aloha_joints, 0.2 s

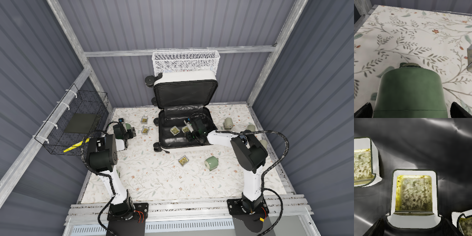R joints 32 115 69 -2 3 1, 436 -42 47, 60 32 -73, 49 -87 2, 65. L joints 11 114 51 30 1 0, 487 396 38, 83 14 -54, 18 -98 2, 87. Camera -124 49 873, 65 -1 -76, -4 -100 -2
[0.187, 1.984, 0.887, 0.525, 0.017, -0.007, 0.93, 0.561, 2.006, 1.211, -0.040, 0.052, 0.019, 0.69]

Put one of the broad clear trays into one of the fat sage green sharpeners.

[0.187, 1.995, 0.900, 0.560, 0.017, -0.006, 0.93, 0.562, 2.021, 1.233, -0.052, 0.060, 0.027, 0.68]
